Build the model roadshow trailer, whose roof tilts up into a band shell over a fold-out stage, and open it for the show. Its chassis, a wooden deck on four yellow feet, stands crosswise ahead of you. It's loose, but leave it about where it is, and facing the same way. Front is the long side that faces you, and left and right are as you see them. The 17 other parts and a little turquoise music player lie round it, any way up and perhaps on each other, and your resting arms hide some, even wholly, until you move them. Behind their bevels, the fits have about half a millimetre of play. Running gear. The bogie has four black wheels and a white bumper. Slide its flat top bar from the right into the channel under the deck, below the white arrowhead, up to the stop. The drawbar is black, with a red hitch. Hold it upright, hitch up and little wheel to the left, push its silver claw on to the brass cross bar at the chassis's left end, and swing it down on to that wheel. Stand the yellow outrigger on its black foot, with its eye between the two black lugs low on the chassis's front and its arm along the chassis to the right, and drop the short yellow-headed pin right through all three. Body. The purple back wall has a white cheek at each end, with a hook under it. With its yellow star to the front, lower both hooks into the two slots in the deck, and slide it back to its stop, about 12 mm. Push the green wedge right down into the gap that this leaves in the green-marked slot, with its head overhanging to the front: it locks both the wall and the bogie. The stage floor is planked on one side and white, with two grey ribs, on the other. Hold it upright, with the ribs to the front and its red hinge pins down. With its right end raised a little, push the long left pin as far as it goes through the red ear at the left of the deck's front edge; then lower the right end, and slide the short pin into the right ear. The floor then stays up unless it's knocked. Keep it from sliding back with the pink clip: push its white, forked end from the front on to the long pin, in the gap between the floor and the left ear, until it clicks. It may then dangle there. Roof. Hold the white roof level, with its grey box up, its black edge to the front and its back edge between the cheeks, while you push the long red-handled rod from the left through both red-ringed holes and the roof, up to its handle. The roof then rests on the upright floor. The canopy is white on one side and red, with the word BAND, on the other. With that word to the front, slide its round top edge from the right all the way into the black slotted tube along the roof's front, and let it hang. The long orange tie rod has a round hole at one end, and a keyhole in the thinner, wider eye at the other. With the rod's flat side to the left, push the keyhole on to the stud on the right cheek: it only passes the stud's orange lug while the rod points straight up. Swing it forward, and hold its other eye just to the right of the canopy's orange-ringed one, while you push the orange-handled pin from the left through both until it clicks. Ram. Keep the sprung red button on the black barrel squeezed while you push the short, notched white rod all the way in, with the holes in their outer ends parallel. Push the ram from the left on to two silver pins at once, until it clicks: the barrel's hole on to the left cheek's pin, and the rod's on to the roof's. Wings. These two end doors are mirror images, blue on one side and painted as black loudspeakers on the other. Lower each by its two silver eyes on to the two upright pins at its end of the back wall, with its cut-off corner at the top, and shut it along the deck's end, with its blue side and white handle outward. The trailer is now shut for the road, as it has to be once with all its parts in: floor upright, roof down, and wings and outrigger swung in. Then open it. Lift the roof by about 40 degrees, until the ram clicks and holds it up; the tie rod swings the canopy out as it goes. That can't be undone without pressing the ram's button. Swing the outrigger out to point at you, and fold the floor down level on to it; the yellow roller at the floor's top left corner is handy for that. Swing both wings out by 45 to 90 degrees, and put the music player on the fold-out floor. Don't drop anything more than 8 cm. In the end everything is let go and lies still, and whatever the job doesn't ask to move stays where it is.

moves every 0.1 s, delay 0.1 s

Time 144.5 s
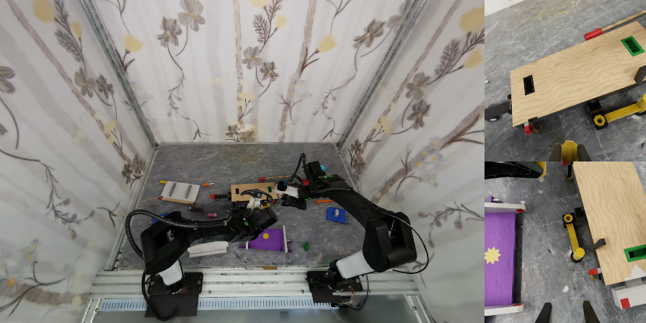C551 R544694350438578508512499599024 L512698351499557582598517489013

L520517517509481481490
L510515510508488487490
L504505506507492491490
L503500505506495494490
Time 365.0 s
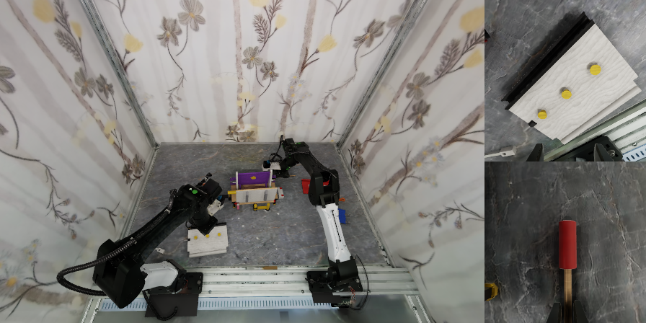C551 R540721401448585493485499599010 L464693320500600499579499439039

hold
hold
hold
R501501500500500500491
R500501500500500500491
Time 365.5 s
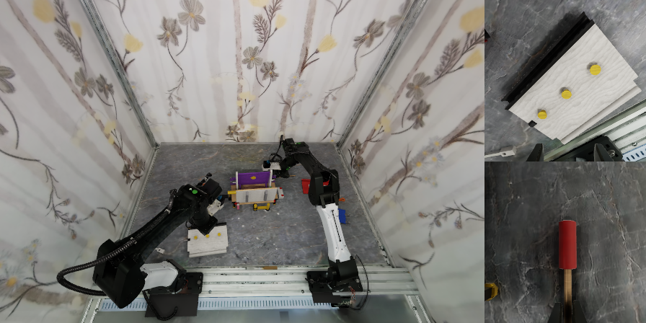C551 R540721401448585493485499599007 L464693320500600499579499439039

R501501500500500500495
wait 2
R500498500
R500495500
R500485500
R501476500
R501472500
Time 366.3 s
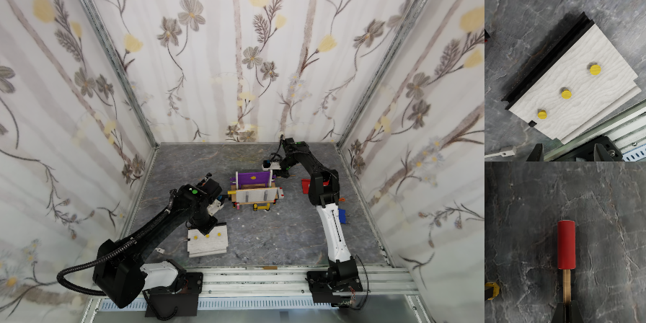C551 R540719402448585494485498599005 L464693320500600499579499439039

R501474498
R501485495
R501494494497500499496
R502503493496500499496
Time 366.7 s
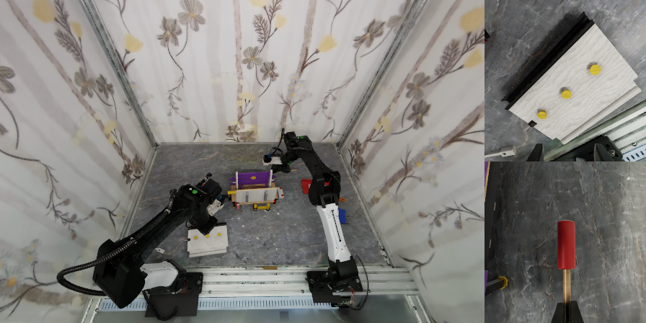C551 R539711403447585496485495599005 L464693320500600499579499439039

R502504495497500499496
R502504496497500499496
R501504496
R501504496
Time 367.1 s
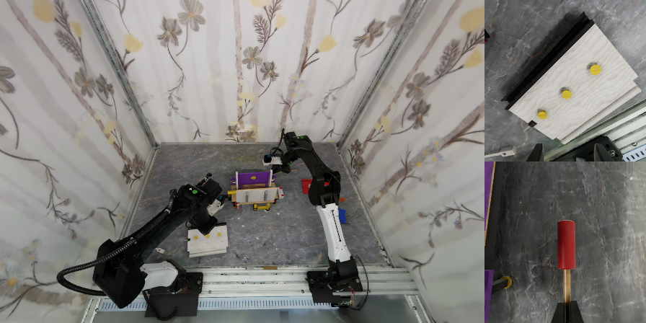C551 R539711402448585495485497599005 L464693320500600499579499439039

R501504498
R501504498
R501504498
R501504498
R501504498
R501504498
R501504498
R501504498
R501504498
R501504498
R501504498
R501504498
R501504498
R501504499
R501504499
R501503499
R501502500
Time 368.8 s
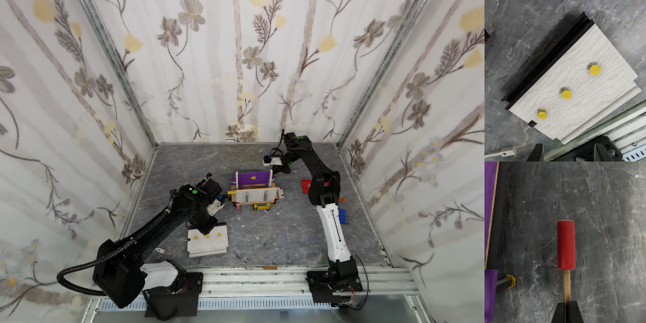C551 R540712401448585494485498599005 L464693320500600499579499439039

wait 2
R524495503
R548488507
R569485501500500499496
R582485491
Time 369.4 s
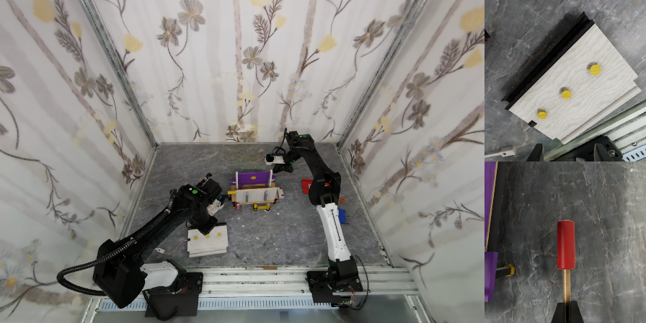C551 R546710404448585495485496599005 L464693320500600499579499439039

R582489472496498499496
R573478470502496499496
R557472466506494500496
R545471464509493499496
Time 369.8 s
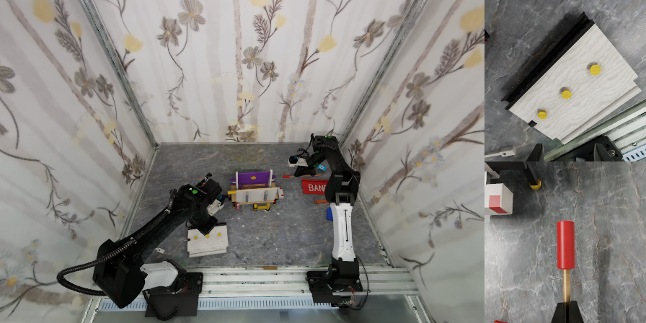C551 R576710395446584490491506599005 L464693320500600499579499439039

R516473451509490499496
R491474440508488498496
R474477433508487498496
R468479434509488498496
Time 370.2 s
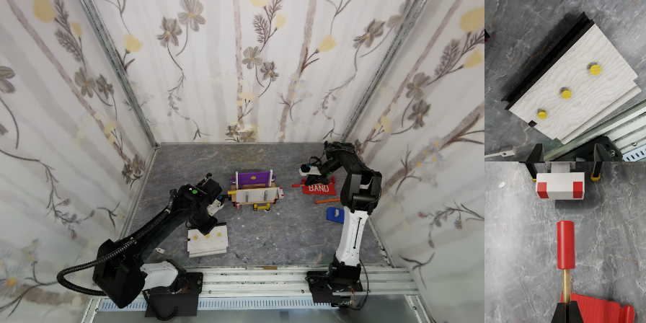C551 R578705378445583486485507599005 L464693320500600499579499439039

R465487435508489498496
R464494436507490498496
R458503441506491498496
R453508445505492499496
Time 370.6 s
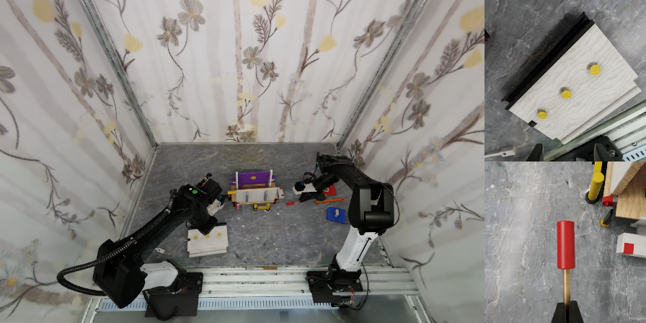C551 R564702350448583480471505596005 L464693320500600499579499439039

R445517463505494499496
R439525479505497500496
R447526503505500501496
R457524517505503502496
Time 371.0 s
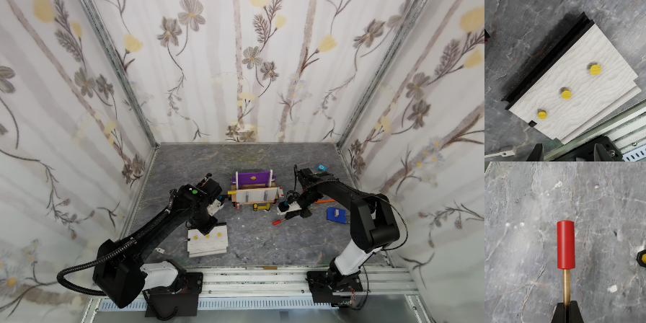C551 R547708337452584475460504592005 L464693320500600499579499439039

R472521524504505502496
R481517523504505502496
R487511518504503502496
R491509514504502502496
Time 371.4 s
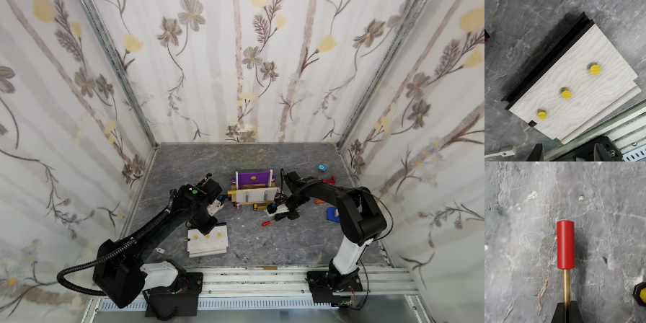C551 R539717341452585477463504593005 L464693320500600499579499439039

R494505510504501502496
R495501507503501502496
R496499504
R497499502
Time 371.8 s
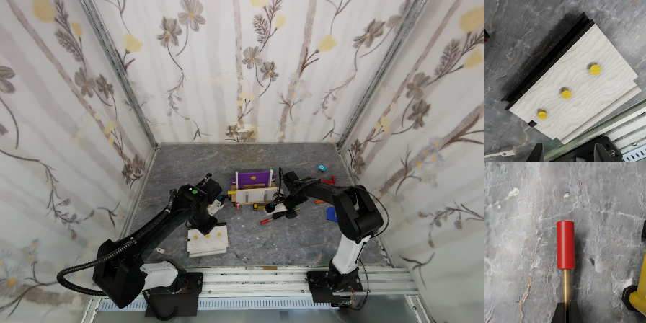C551 R538719343451585480464502593005 L464693320500600499579499439039

R498499501
R498499501
R498499500
R498499500
R498499500
R498499500
R498499500
R498499500
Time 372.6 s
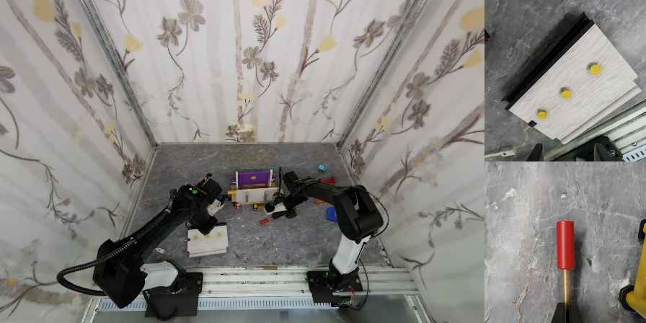C551 R538719343450584480464501593005 L464693320500600499579499439039

hold
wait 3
R501501500
R501502500
R502505500
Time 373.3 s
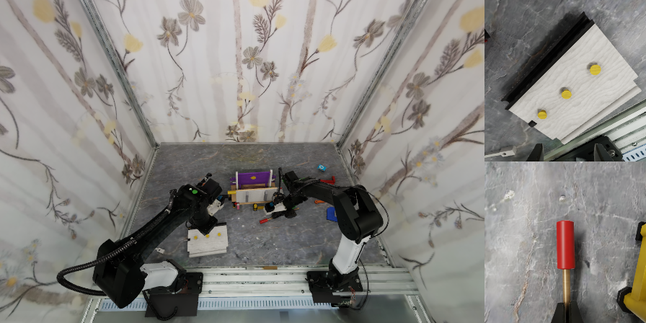C551 R537719343450584481464500593005 L464693320500600499579499439040

R502508500
R502508500
R502509500
R502509500
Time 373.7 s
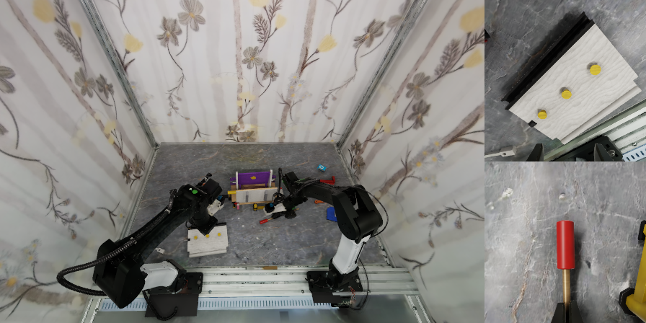C551 R537720343450584481464500593005 L464693320500600499579499439040

R502508500
R502507500
R502506500
R502506499
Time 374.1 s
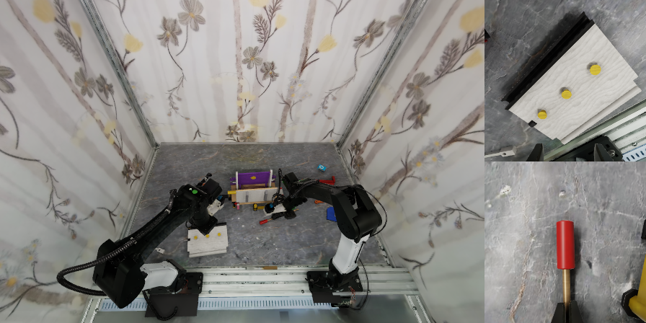C551 R537721343450584481464500593005 L464693320500600499579499439040

R502506499
R502506499
R502506499
R502506499
R502506499
R500500500500500500496
R500500500
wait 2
R500499500500500500516
R500499500500500500516
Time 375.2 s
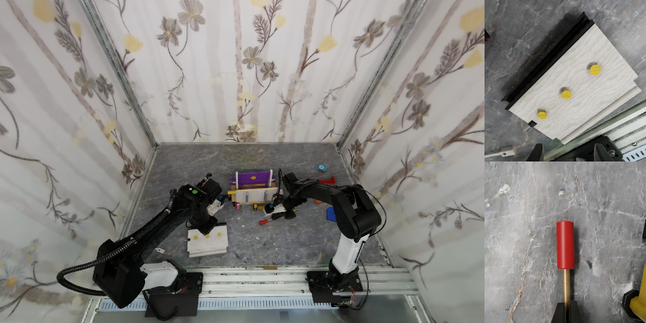C551 R537721343450584481464500593006 L464693320500600499579499439040

R500499500500500500512
hold
R501498500
R500498500
R502496501
R503493501
R508485503
R511478504
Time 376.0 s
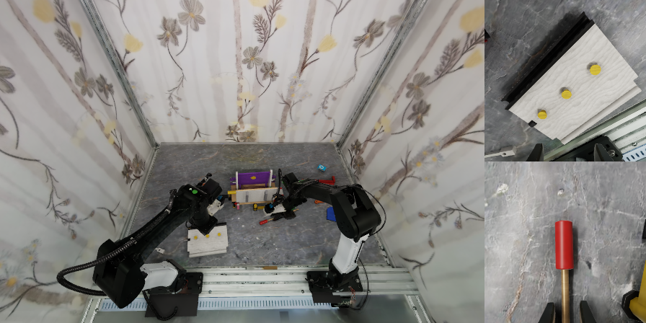C551 R538722343450584480465501594020 L464693320500600499579499439040

R514470507
R514465508
R509470505503498501500
R505478502503498501500
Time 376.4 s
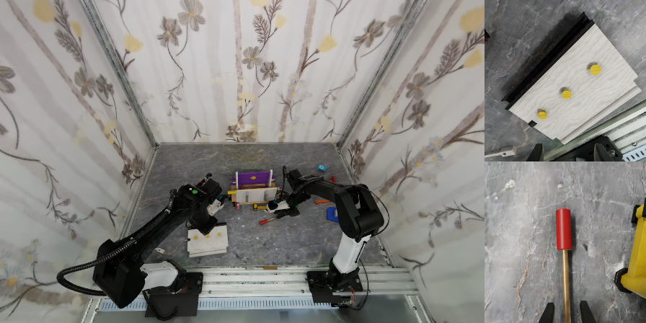C551 R542716346450584480466502594020 L464693320500600499579499439040

R502485499
R501488500
R501488502
R501488502503499501500
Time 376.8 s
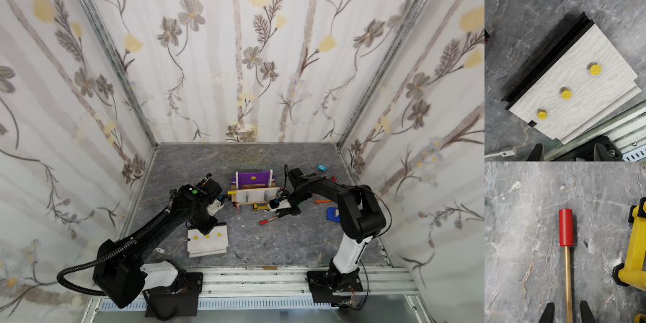C551 R542715345450584479465502594020 L464693320500600499579499439040

R501488502
R501488502
R501488502
R501488502
R501488502
R501488502
R501489503
R500492503
R499496502
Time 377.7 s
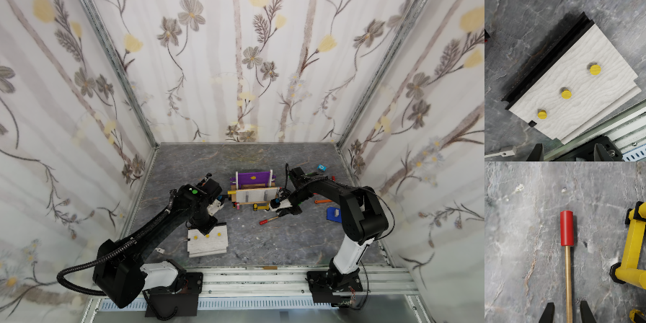C551 R542713345449584481465500594020 L464693320500600499579499439040

R499498502
R499498502
R499498502
R499498502
R499498502
R499498502
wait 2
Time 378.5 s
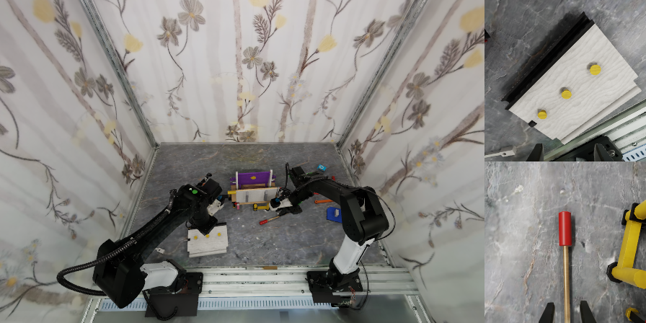C551 R542712345449584481465500594020 L464693320500600499579499439040

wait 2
R509490504500508503500 L500518500
R518480508500516507500 L500536500
R529468512500526512500 L499538499
R535465511499531515500 L501529502
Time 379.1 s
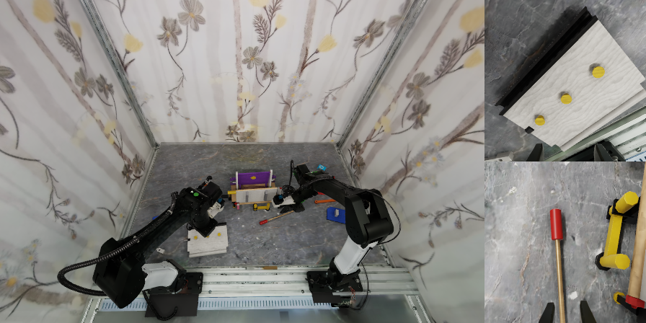C551 R546708348444582488473496596020 L463699319499600498579499439040

R535464511498534517500 L504513507503500498500
R533464512498535518500 L504507507
R532463513497535519500 L502504503
R532462515498535520500 L500504501
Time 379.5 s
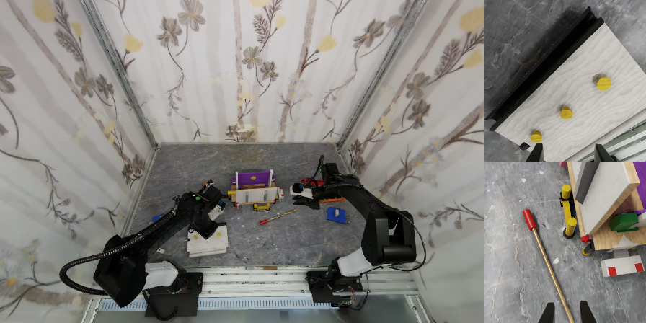C551 R561692352431571516514492599020 L464704320501600500579499439040

R529466516498532519500 L499504499
R526470515498529518500 L498504499
R514483511497519514500 L498504499
R505494507497511509500 L498504499
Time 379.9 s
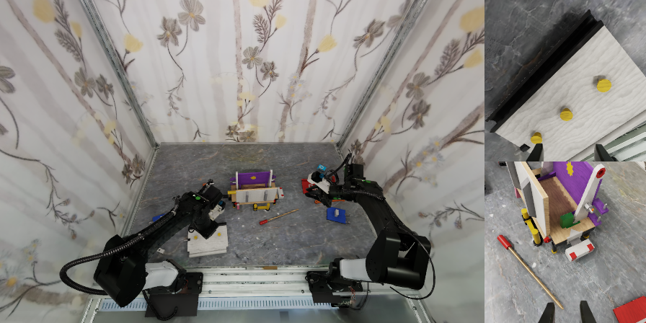C551 R569682356429561537542494591020 L464704320501600500579499439040

R500503504497505506500 L498504498
R499505503497503504500 L498504498
R500505503498502502500 L498504498
R499505503 L498504498
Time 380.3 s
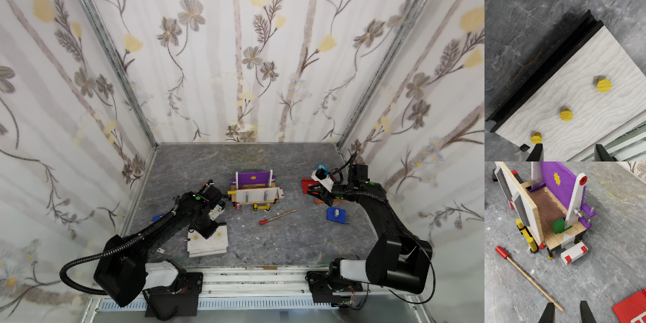C551 R570680357429558540547498588020 L464704320501600500579499439040

R500505503 L498504498
R500505503 L499504499
R500505503 L499502500
R500505503
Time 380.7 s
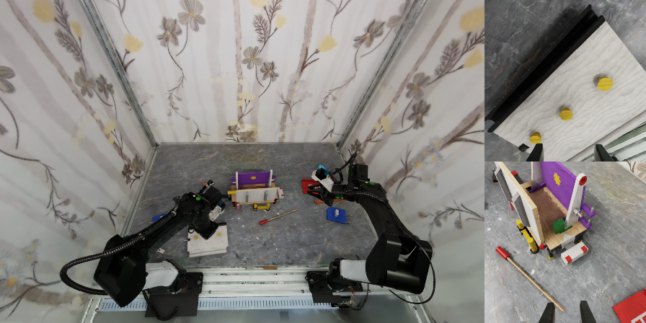C551 R570680357429558540548499588020 L464704319500600499579499439040

R500505503
R500505503
R500505503
R500505502
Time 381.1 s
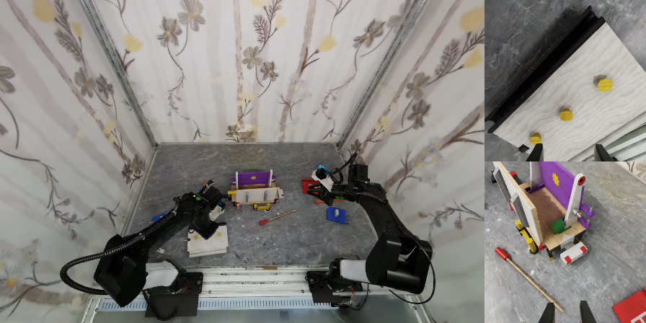C551 R570680357429558540548499588020 L464704320500600499579499439040

R500504502
R500504501
R500504501
R500504501
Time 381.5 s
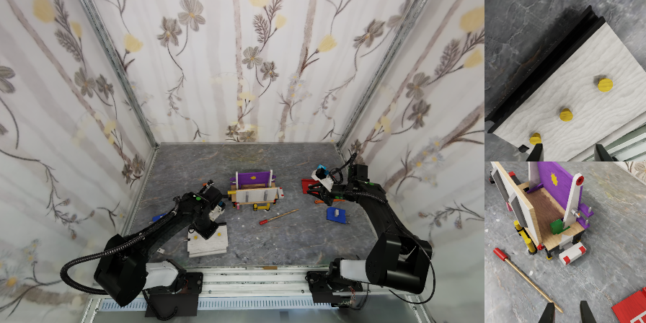C551 R570680357429557541549499587020 L464704320500600499579499439040

R500504501
R500504501
R500504501
R500503500
R500502500
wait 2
